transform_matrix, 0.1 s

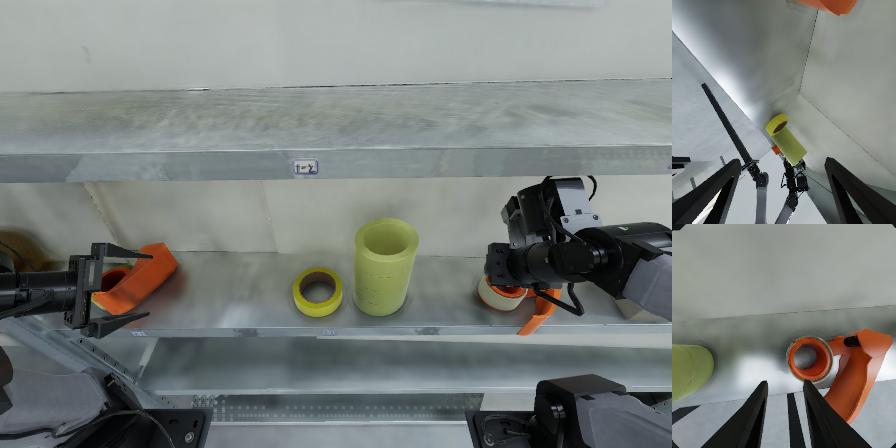R 240 -299 120, 55 -8 -83, -12 -99 1, 39. L 187 330 149, 51 -61 -61, 77 1 64, 91. Camera -90 -5 557, 72 2 -69, 1 -100 -1
right matrix: 0.827 -0.117 0.549 0.240 -0.090 -0.993 -0.076 -0.299 0.554 0.013 -0.832 0.120; gripper: 0.039
left matrix: 0.386 0.769 0.510 0.187 0.794 0.005 -0.608 0.330 -0.470 0.639 -0.608 0.149; gripper: 0.091

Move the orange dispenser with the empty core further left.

right matrix: 0.832 -0.143 0.536 0.244 -0.120 -0.990 -0.079 -0.308 0.542 0.001 -0.841 0.111; gripper: 0.040
left matrix: 0.386 0.769 0.510 0.187 0.794 0.005 -0.608 0.330 -0.471 0.639 -0.608 0.149; gripper: 0.092
